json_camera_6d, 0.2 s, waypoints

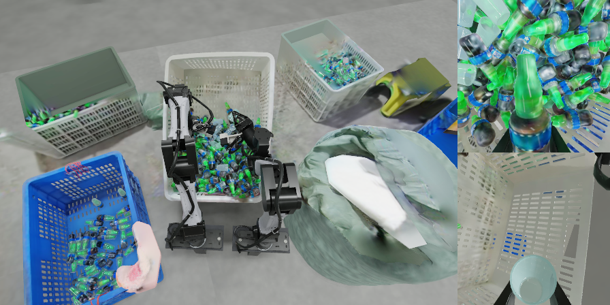R 28 -149 971, -51 -78 37, -17 -33 -93, 28. L -161 -59 1008, 6 55 83, -15 83 -54, 30. Camera 1304, 2 -50 -87
{"right": {"position": [0.028, -0.149, 0.971], "rotation": [-0.841, 0.540, -0.036, -0.171, -0.328, -0.929], "gripper": 0.028}, "left": {"position": [-0.161, -0.059, 1.008], "rotation": [0.987, 0.094, -0.128, -0.149, 0.830, -0.537], "gripper": 0.030}}

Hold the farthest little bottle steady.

{"right": {"position": [0.028, -0.149, 0.971], "rotation": [-0.841, 0.539, -0.036, -0.171, -0.329, -0.929], "gripper": 0.000}, "left": {"position": [-0.153, -0.063, 0.988], "rotation": [0.977, -0.132, -0.167, 0.028, 0.856, -0.516], "gripper": 0.000}}
